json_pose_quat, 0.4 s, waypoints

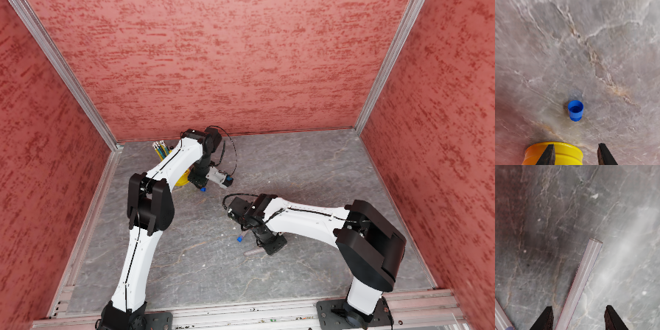R 206 -96 62, 10 -19 -98, -87 -49 1, 41. L 454 144 56, 6 19 -98, -94 34 1, 34. Camera -72 -15 816, 62 -3 -79, -6 -100 -2
{"right": {"position": [0.206, -0.096, 0.062], "rotation": [0.058, 0.859, -0.499, 0.093], "gripper": 0.041}, "left": {"position": [0.454, 0.144, 0.056], "rotation": [0.081, -0.571, 0.815, 0.061], "gripper": 0.034}}

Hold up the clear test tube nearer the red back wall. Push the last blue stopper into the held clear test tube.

{"right": {"position": [0.206, -0.094, 0.037], "rotation": [0.058, 0.859, -0.501, 0.091], "gripper": 0.042}, "left": {"position": [0.448, 0.132, 0.033], "rotation": [0.088, -0.569, 0.815, 0.064], "gripper": 0.035}}
